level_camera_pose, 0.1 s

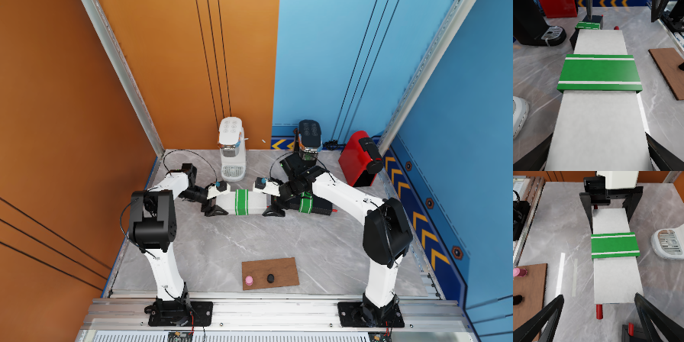R 32 729 459, -68 73 3, 2 -2 100, 94. L -126 788 492, 79 61 3, 2 3 -100, 81. Camera 877, 0 76 64, 100 0 0
R508682365432573503502498600094 L469697373579561503502503400081

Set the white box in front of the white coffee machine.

R511679362431572501501499600095 L463699380579562503503501400041
